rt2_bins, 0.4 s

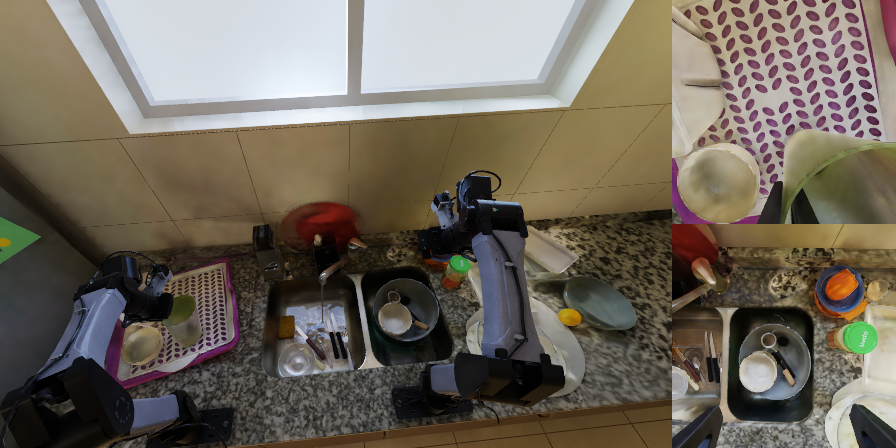R 278 -353 305, 46 1 -89, 2 -100 0, 92. L 260 405 133, 28 4 -96, -2 -100 -5, 7. Camera -122 -64 839, 69 -5 -72, -9 -100 -2

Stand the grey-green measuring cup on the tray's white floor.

0 128 128 128 128 128 128 0 128 128 126 128 128 128 255
